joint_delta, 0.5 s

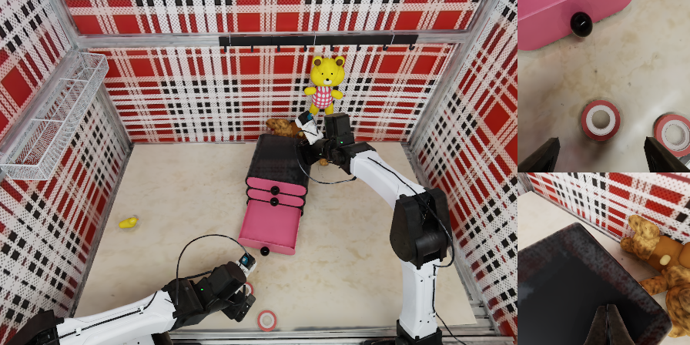R joints 18 120 103 -18 -17 -11, 556 -77 196, 65 50 -57, 61 -79 0, 0. L joints -58 56 24 -25 -10 -14, 152 112 65, 42 -37 -83, -66 -75 1, 76. Camera -124 61 896, 63 -1 -77, -1 -100 0

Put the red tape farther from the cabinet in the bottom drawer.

R501505558417508501500 L519614439696510519499
